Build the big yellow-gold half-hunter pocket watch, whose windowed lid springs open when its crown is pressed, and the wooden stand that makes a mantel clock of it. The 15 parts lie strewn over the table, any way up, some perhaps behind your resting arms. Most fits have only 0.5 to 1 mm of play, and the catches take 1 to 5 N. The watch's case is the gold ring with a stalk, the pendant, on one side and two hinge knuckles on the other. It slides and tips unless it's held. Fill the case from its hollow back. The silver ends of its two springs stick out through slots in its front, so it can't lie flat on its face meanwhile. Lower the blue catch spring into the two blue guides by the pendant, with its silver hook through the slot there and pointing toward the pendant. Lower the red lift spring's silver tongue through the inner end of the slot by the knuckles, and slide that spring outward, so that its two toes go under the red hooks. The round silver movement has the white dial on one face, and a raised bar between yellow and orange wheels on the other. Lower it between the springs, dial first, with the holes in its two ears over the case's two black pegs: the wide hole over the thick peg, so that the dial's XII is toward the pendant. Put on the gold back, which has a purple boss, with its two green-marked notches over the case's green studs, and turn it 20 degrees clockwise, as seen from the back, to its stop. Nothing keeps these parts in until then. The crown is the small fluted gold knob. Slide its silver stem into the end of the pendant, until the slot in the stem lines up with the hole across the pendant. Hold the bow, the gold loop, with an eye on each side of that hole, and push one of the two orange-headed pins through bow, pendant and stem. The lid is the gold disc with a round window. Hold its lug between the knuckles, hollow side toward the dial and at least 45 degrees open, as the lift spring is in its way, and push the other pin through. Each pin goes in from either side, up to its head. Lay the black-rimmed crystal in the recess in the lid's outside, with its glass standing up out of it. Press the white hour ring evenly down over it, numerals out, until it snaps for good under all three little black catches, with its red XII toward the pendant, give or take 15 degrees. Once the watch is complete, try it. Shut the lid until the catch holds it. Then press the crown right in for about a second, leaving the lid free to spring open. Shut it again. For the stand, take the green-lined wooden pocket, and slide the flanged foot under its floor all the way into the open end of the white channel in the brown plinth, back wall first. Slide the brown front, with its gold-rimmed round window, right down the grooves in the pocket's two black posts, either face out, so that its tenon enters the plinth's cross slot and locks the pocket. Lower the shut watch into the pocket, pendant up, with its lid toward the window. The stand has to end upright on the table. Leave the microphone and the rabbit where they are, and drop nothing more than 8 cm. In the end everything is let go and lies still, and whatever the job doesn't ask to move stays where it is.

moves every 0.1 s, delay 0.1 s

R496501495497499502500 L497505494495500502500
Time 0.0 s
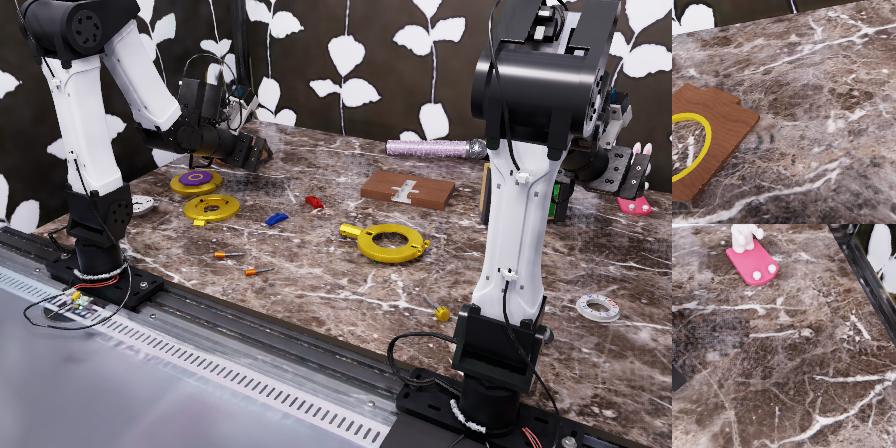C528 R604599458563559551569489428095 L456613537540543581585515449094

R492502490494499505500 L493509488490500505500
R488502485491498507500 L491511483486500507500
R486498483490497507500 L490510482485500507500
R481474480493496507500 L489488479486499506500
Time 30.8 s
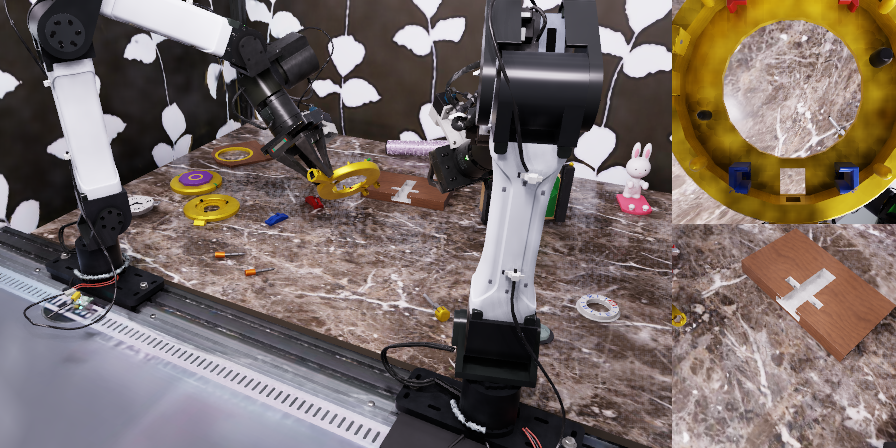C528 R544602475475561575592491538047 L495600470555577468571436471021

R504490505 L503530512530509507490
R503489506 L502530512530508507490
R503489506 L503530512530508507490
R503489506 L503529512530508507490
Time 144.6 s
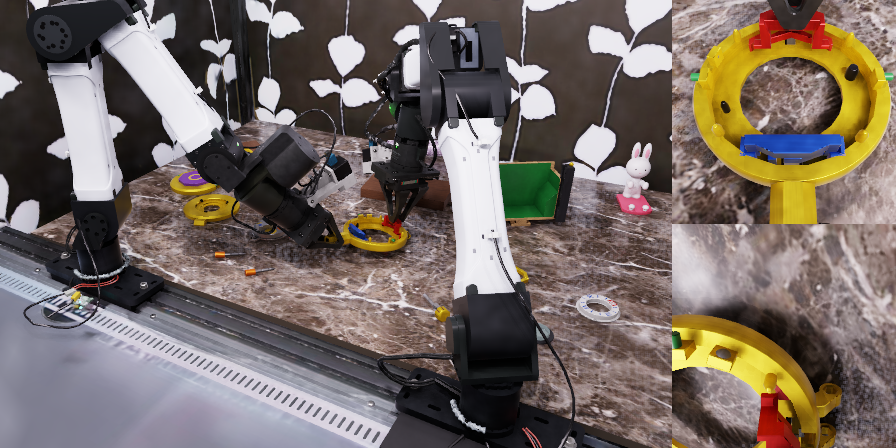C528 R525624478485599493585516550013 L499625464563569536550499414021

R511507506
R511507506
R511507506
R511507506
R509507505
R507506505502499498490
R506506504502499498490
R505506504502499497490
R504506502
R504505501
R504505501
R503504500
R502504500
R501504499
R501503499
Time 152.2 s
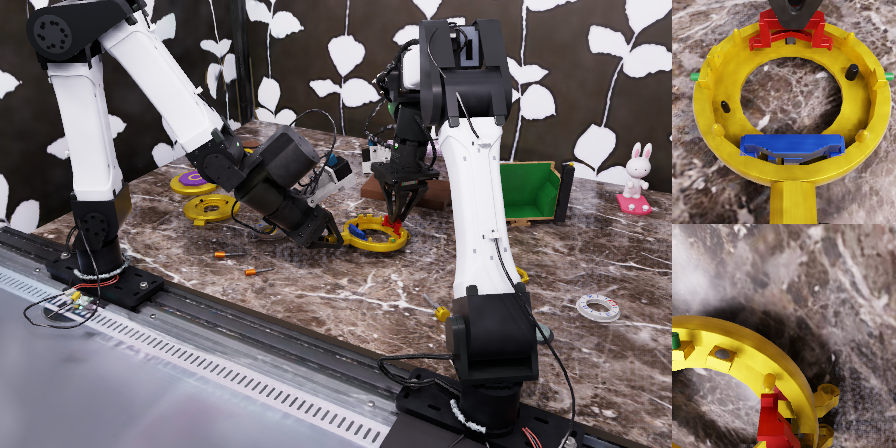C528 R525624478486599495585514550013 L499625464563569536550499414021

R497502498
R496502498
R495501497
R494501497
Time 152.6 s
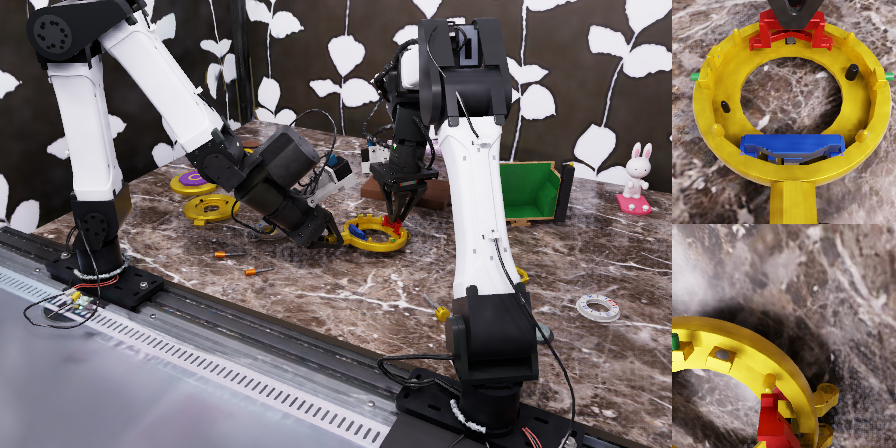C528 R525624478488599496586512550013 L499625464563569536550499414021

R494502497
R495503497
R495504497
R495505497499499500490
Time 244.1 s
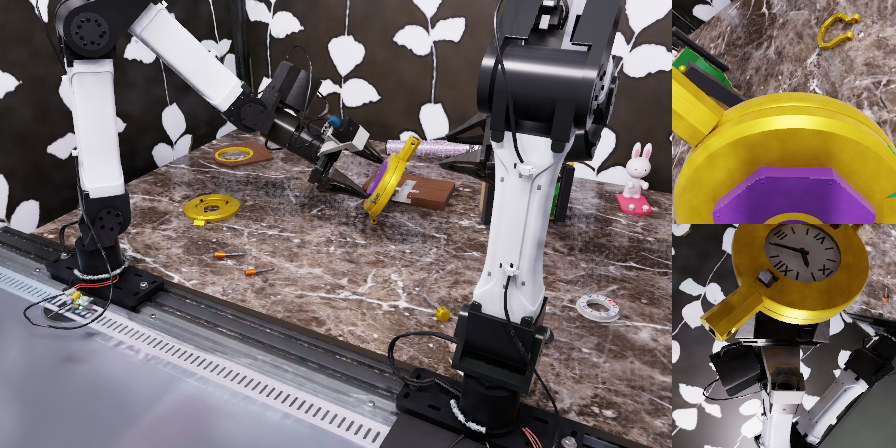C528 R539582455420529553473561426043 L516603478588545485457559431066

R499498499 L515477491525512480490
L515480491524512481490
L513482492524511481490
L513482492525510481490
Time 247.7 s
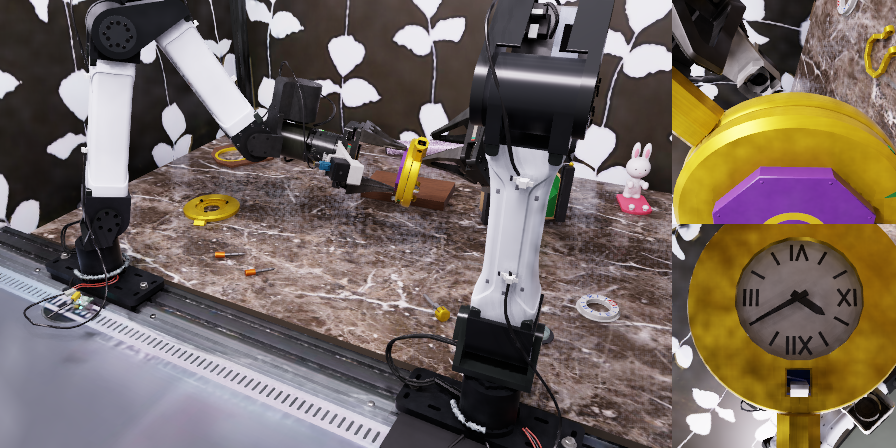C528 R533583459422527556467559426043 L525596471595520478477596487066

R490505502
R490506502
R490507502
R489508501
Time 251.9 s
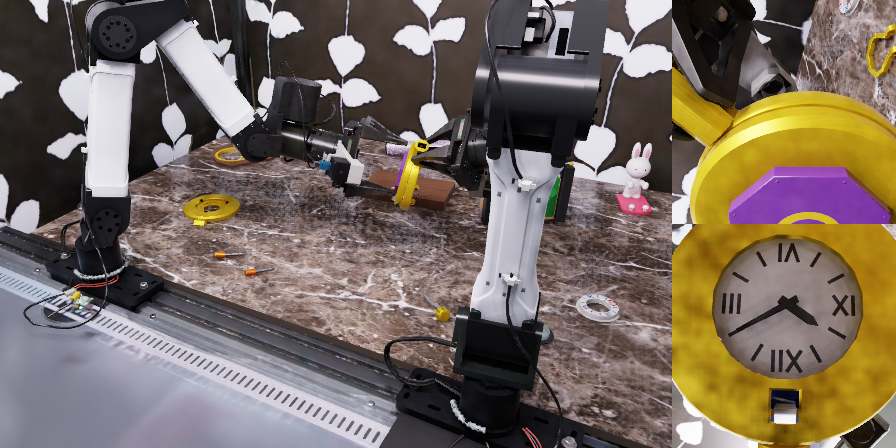C528 R529586460422529555469559425021 L525596471596519478477597487079

R500498500 L500502499
R500498500 L500502500
R500498500 L500502500
R499498500 L500502500
R500498500 L500502500
L500502500
L500503501
L500503500
L500503500
L500503500
L500503500
L500503500
L500503500
L499503500
L499503500
L497503501
L496502502
R498503498506496496490 L491502503500499502500
R496505496512491492490 L487501503500498502500
R496509497516487489490 L482500504
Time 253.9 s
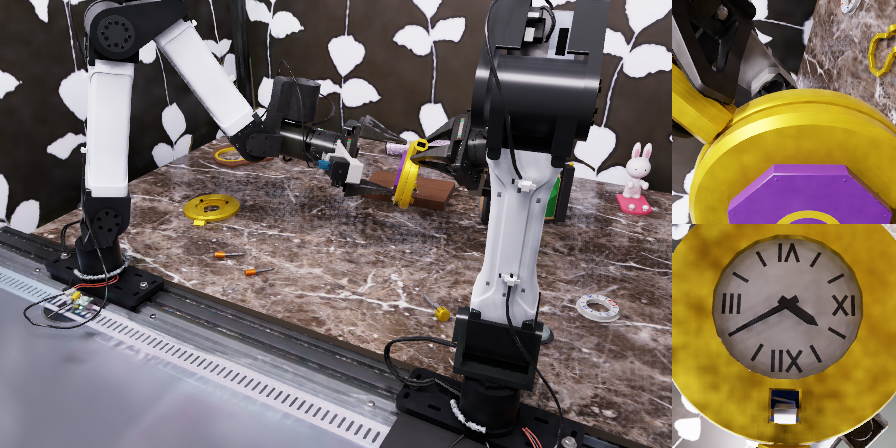C528 R528585459421528554471561426021 L525595471596519479478597487079

R496513500517485488490 L479500507500497502500
R497516501515486489490 L479508509497495506500
R496516499513488491490 L480516509494494509500
R495513497511489493490 L482521509492492512500
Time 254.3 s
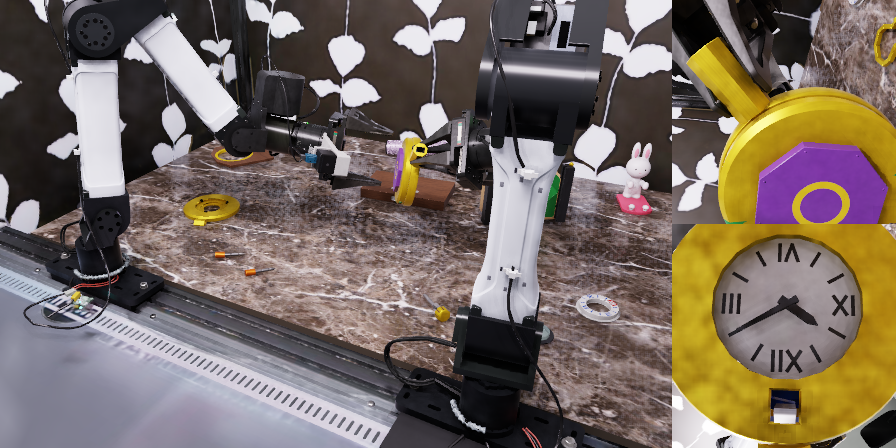C528 R528587460418529549487574434021 L519592473597518483480597487079

R494511497510489494490 L482526510490491514500
R494511499513487493490 L477525514487488517500
R493514499515485492490 L472523518485485519500
R493515499516483491490 L467521521483483520500
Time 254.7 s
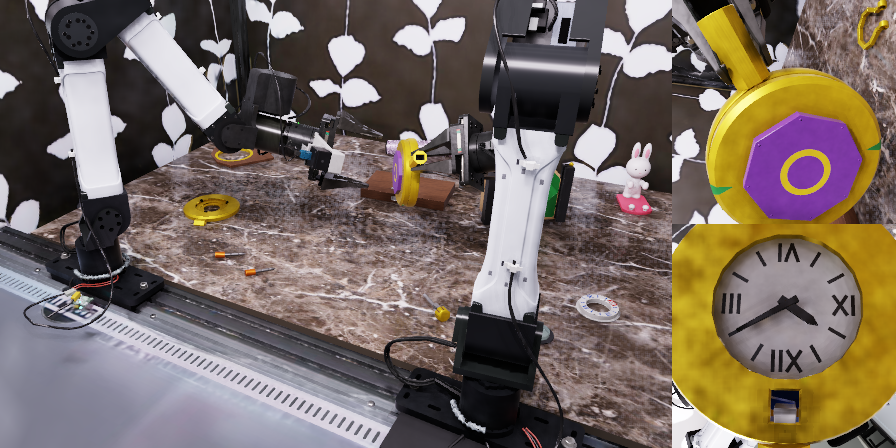C528 R528589460416531544500581442021 L514594476596525490473594478079

R492516498517482490490 L466523520482482521500
R492516497517481490490 L465528519481482522500
R492518496517481489490 L464530517481482523500
R493519495516481489490 L464528518481481523500
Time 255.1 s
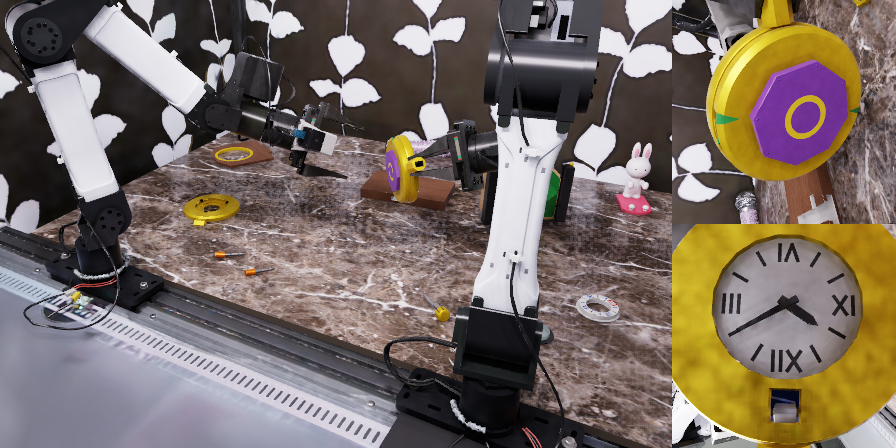C528 R528592462413533536517590459021 L506594483593537503467586462079

R493522495515482488490 L464523518481481521500
R494523494514482487490 L466517519482481520500
R494524494514482487490 L466514519482481519500
R494524494514482487490 L466513517482482519500
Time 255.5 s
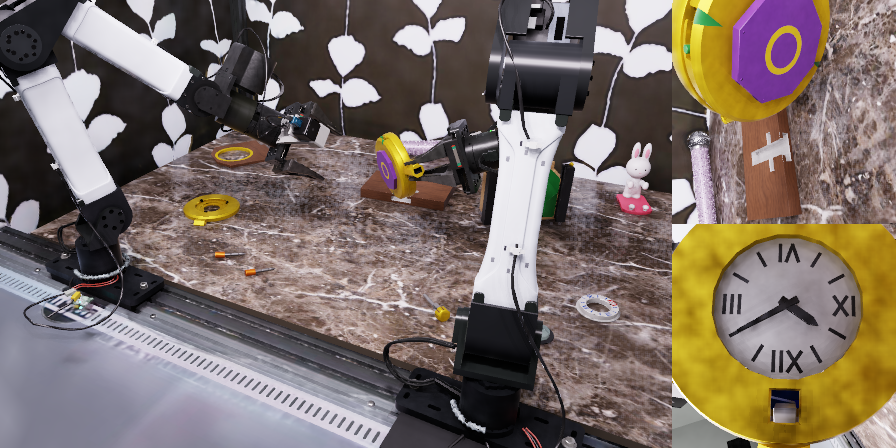C528 R527594464412536529532593482021 L497598490584553514463574443079

R495525494513481487490 L465514516482482519500
R495525493513481486490 L474507514487486514500
R495525493512481486490 L484500513492490508500
R495525492512481486490 L491499507495495505500
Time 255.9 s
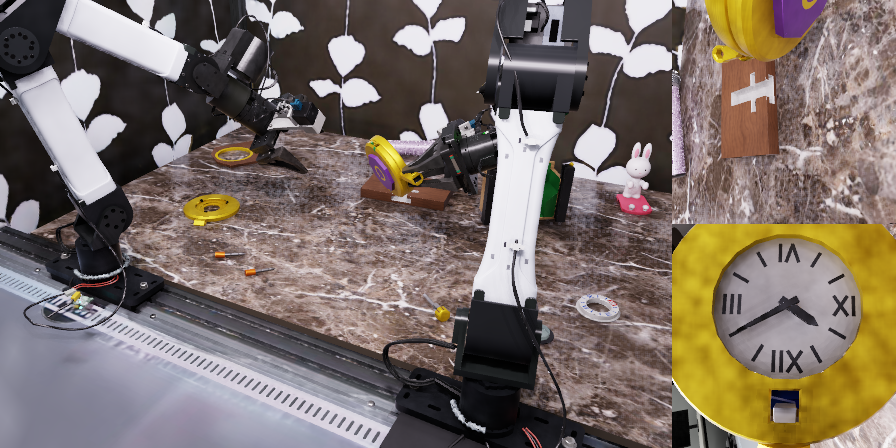C528 R527598466413543523546589506021 L489598497574564521466562430079

R495526493511482487490 L494500503496498503500
R495526493511482487490 L495502500496499503500
R496527492511482487490 L496503499497500503500
R496526493511481486490 L497502499497500502500
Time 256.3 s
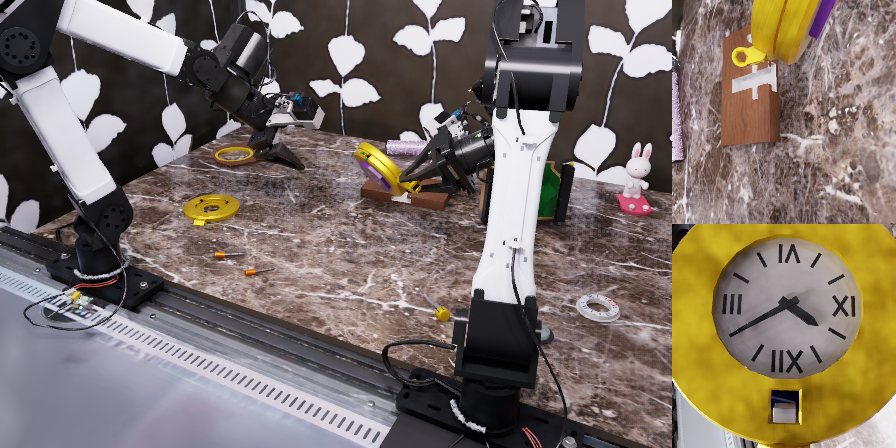C528 R526602467416551518554579529021 L488597498572566522467561428079

R496526494512481486490 L497501500497500502500
R497526495512481486490 L498501500
R497527495512482486490
R498527496512482486490 L500503498
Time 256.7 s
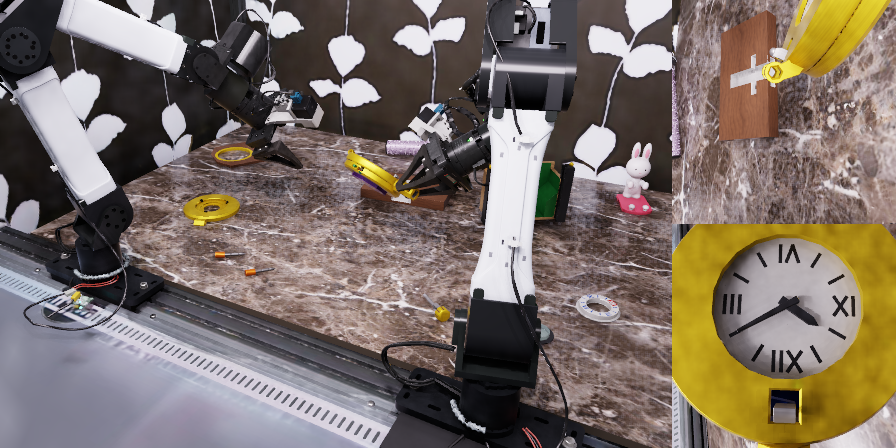C528 R525605468420558515557564551021 L487597498571567522467559427079

R498527496512482486490 L500503498
R498527496512482486490 L501502498
R498527496512482486490 L501502499
R498528496512482486490
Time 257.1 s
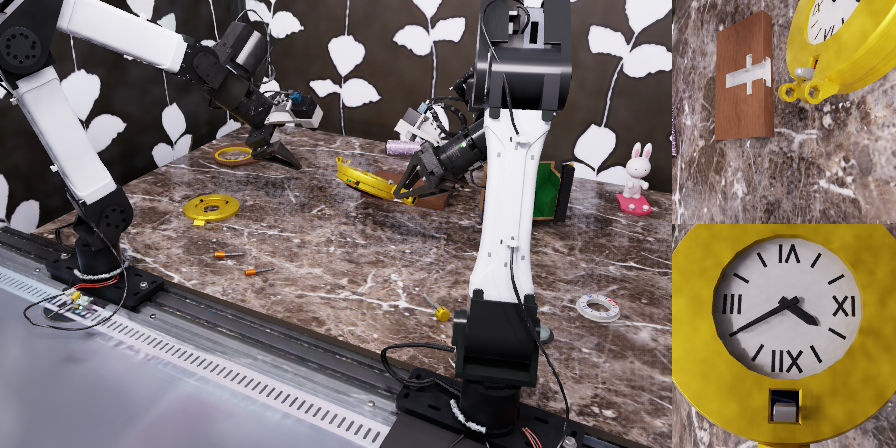C528 R525608470426566514554546571021 L487597498570568521466558426079

R498528496512482485490
R499529494512483485490
R499529493511483485490
R499529491511483485490
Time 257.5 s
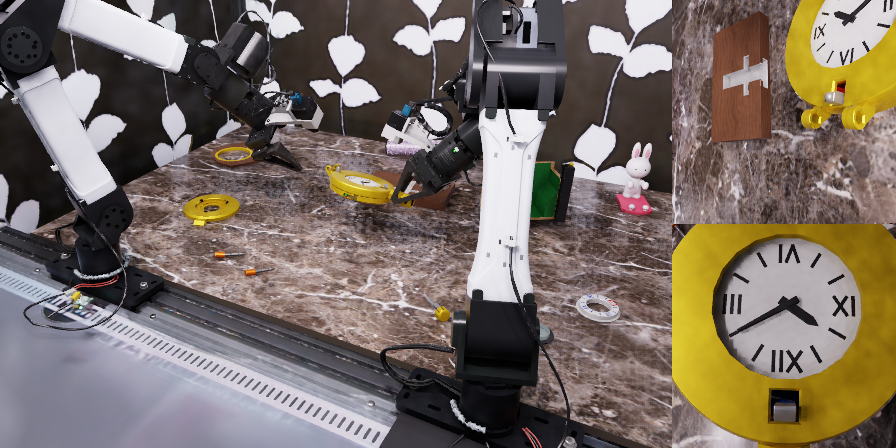C528 R524612472432572516546524586021 L487598498570568520466557426079

R499527492512484485490
R499525492511485485490
R499523492511486486490
R499519491507490489490
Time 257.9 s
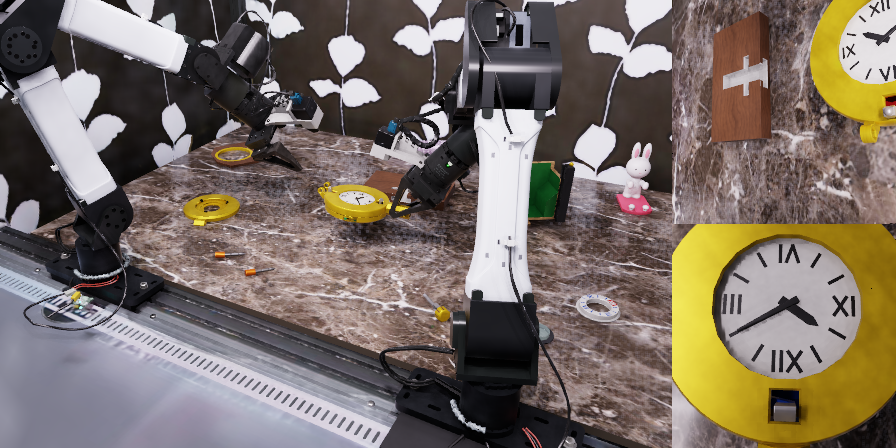C528 R523618473439577517533506594021 L487598498570568520466557426079

R499517489503493492490
R500515488500496494490
R500515487497498495490
R499516485496499496490
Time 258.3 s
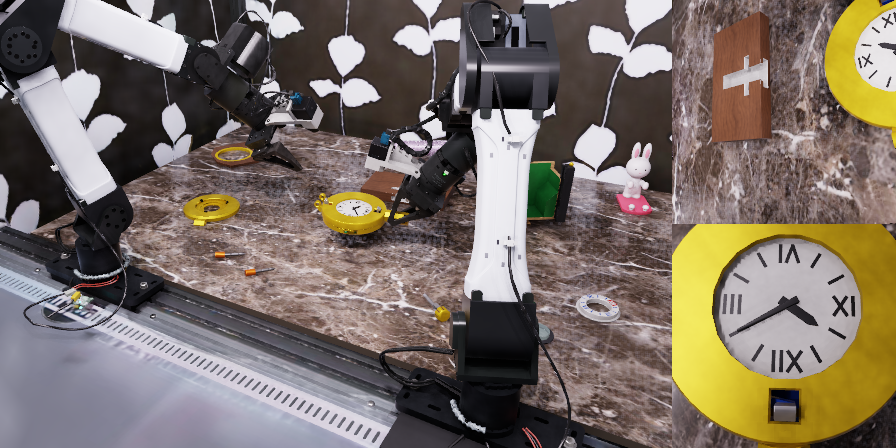C528 R523621473441579519526497596021 L487598498571568520466558426079

R498518484495499496490
R498517483494500497490
R499515484494500497490
R499513485494500497490
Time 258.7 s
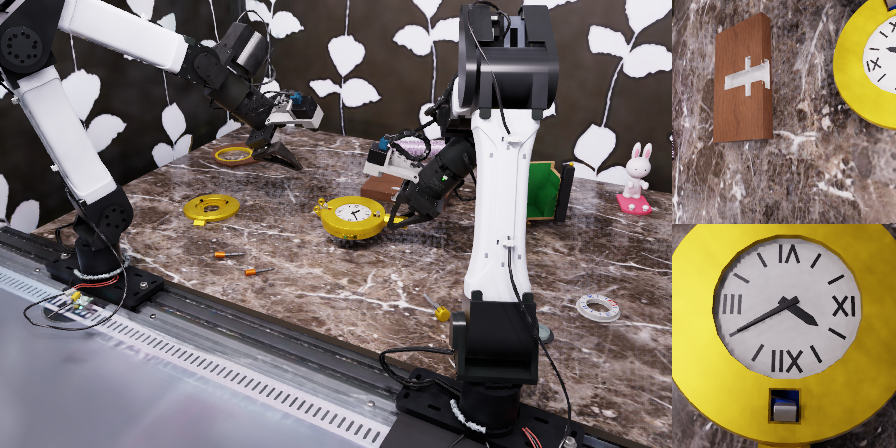C528 R523623473442579519525495597021 L487598498571568520466558426079

R499512485494500497490
R500512484493500497490
R499512484493500497490
R500510486494500498490
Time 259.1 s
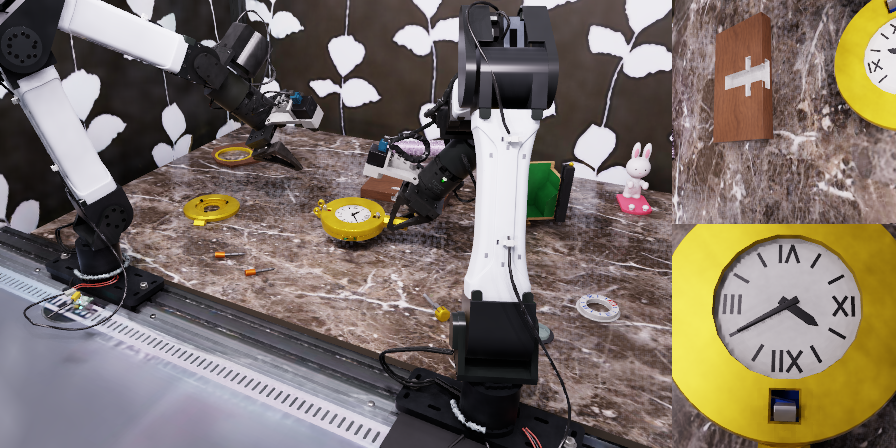C528 R523624473442579519525495597021 L487598498571568520466558426079

R500507489495501498490
R500503493496501499490
R501500497
hold
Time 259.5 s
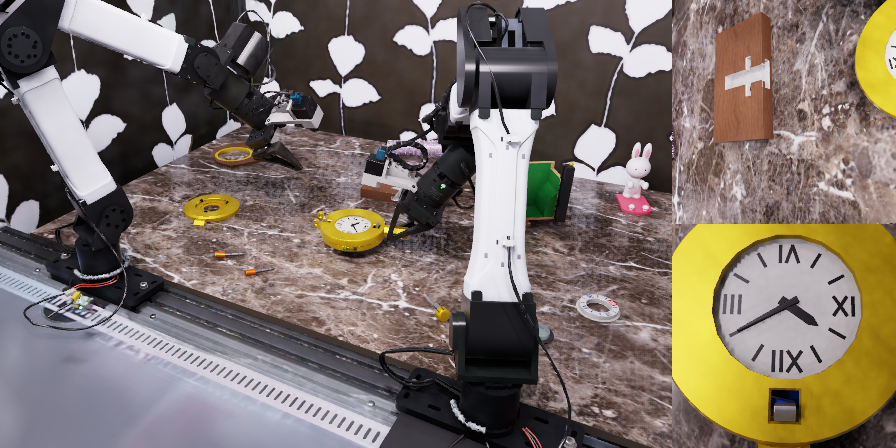C528 R522626470444581515525499597021 L487598498571568520466558426079

R500498501
R500498502
R500498502
R500498502
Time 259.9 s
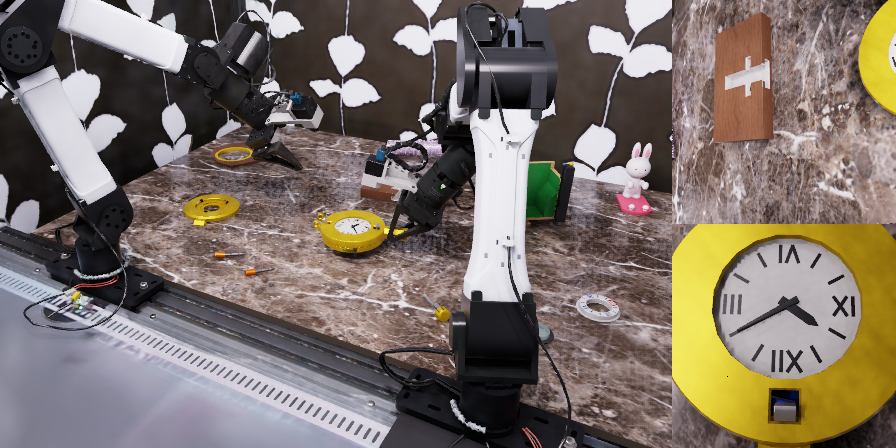C528 R522626469444582514525500597021 L487598498571568520466558426079

R500498502
R500498502
R500498502
R500498502
R500498502
R500498502
R500498502
R500498502
R500498501
hold
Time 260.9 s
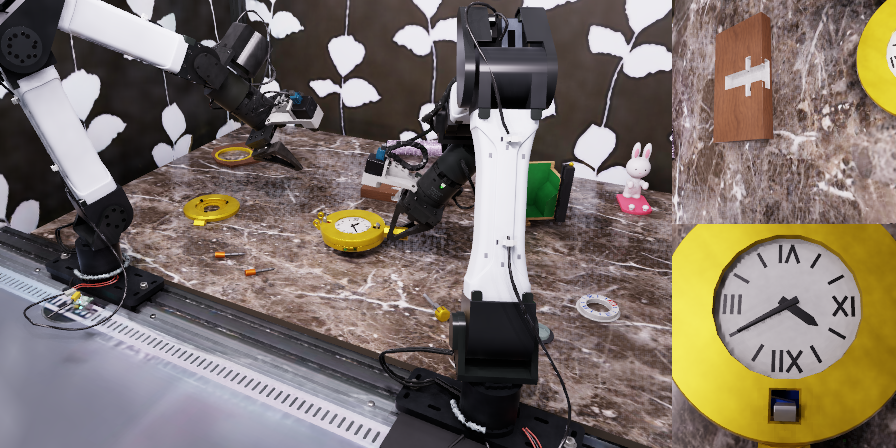C528 R522626469444582515525500597021 L487598498571568520466558426079

hold
R500501502501500500490
R500503503502500500490
R500506503
R500508502
R500511499500500500490
R500515497
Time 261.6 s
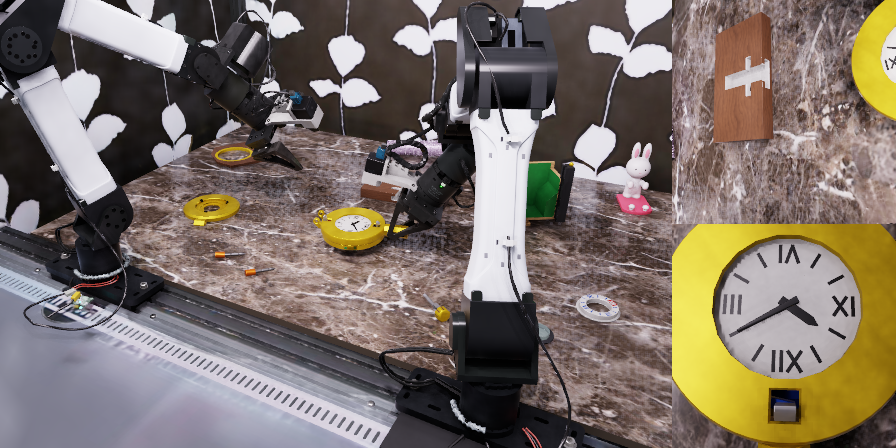C528 R523626471444581516525498597021 L487598498571568520466558426079

R499515495
R499515494
R499515493497500501490
R499514493497500501490
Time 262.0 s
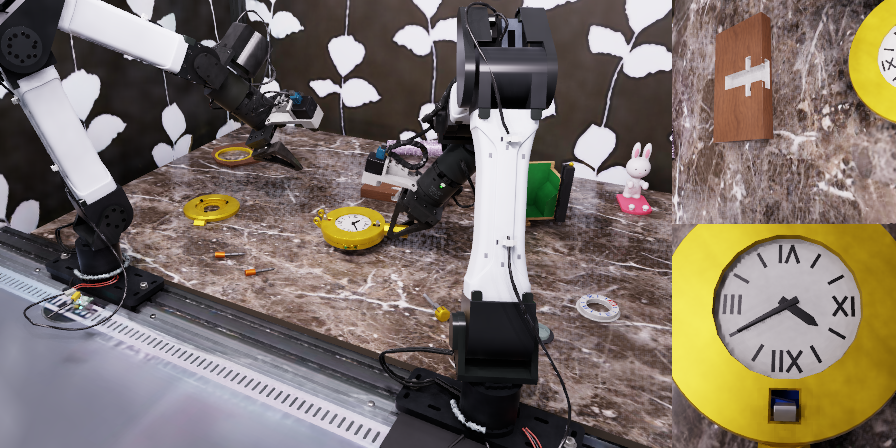C528 R523626471444581517525497597021 L487598498571568520466558426079

R499514493497500501490
R499512494497500501490
R499510496
R500508498
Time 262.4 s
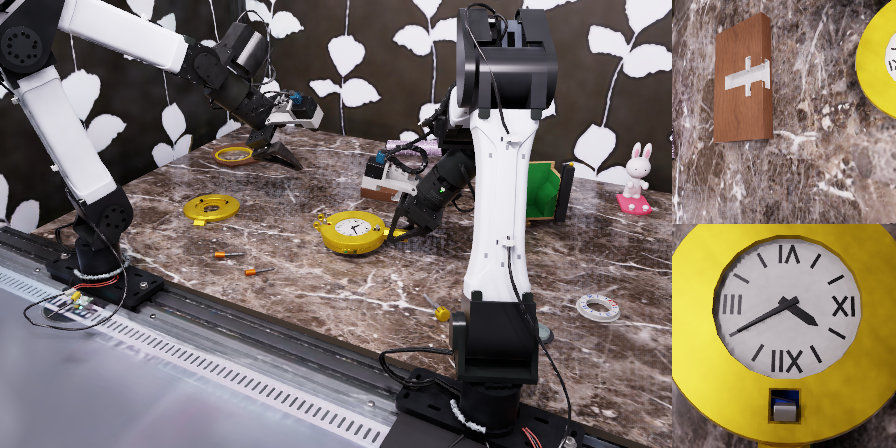C528 R523627470444581517525498597021 L487598498571568520466558426079

R500506498
R500504498
R500503499
R501503499
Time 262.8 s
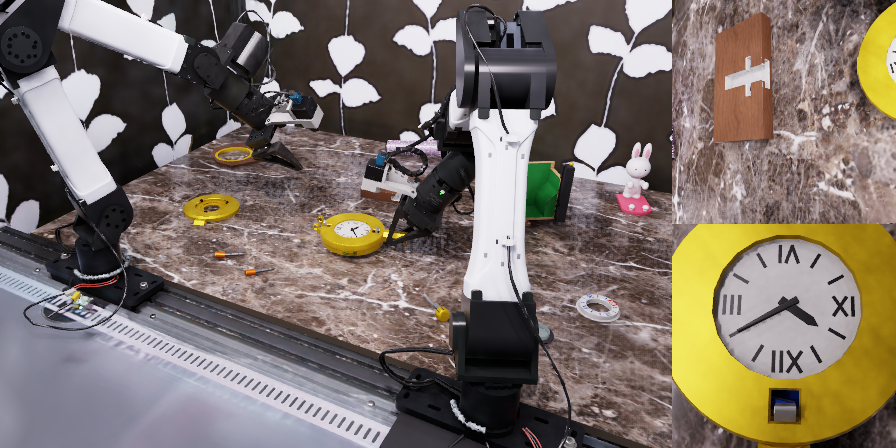C528 R522628470444581516525498597021 L487598498571568520466558426079

R501503498
R501503498
R502502498
R502502498
R501502498
R501502498
R501502498
R501502498
R501502498
R501502498
R501502498
R501502498
R501502498
R501502498499500499514
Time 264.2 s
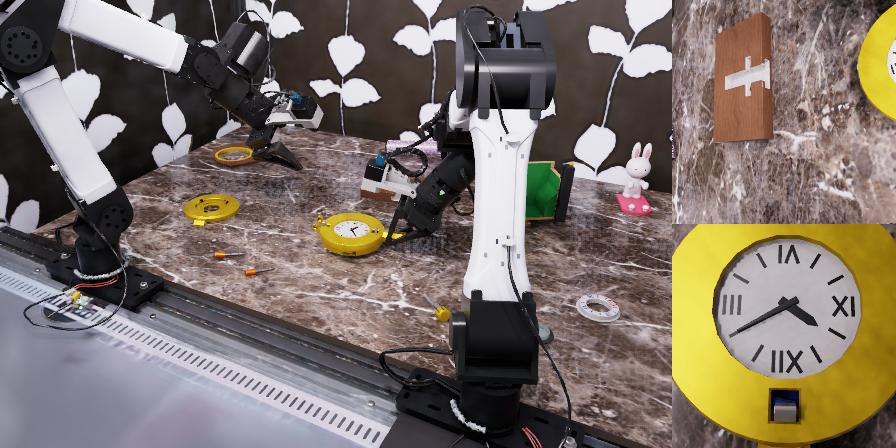C528 R522628470443581516525498597021 L487598498571568520466558426079

R501502499499500499513
R501502499499500499510
hold
hold
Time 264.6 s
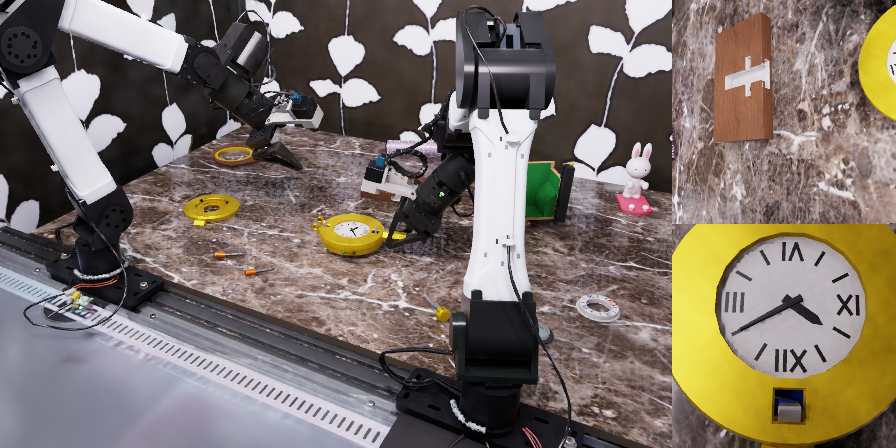C528 R522629470443581516525499597033 L487598498571568520466558426079

hold
hold
hold
hold
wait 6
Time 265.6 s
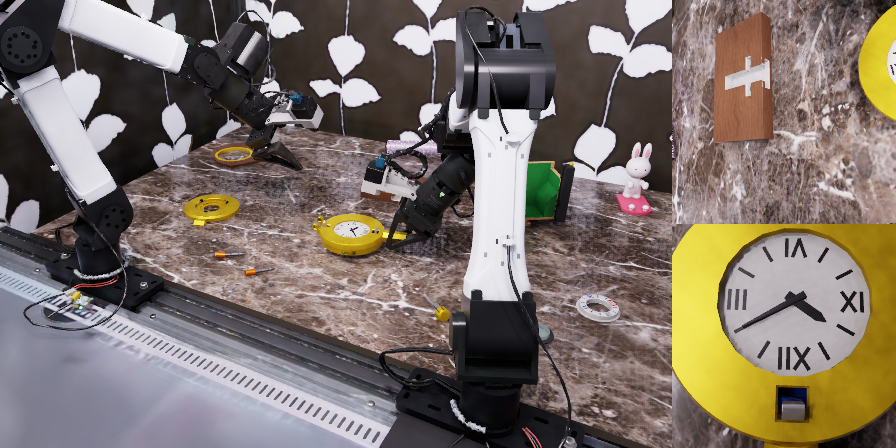C528 R522629469443581515525500597033 L487598498571568520466558426079

R500498501
R500498501
R500498501
R500498501
R500498501
hold
R500498501
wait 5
R500497501
R500495501
R500492501502500500500
R500488500504500500500
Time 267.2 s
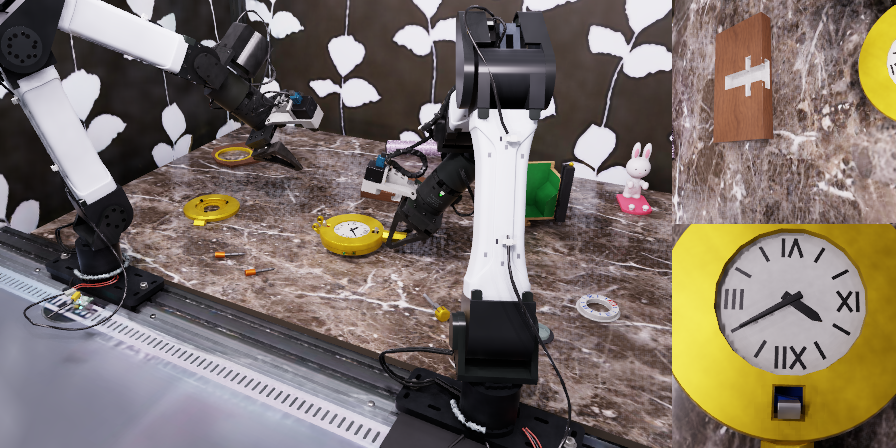C528 R522629470444581515525499597033 L487598498571568520466558426079

R500483500505500500500
R500479499506500499500
R503479495504507499500
R507481490502514500500
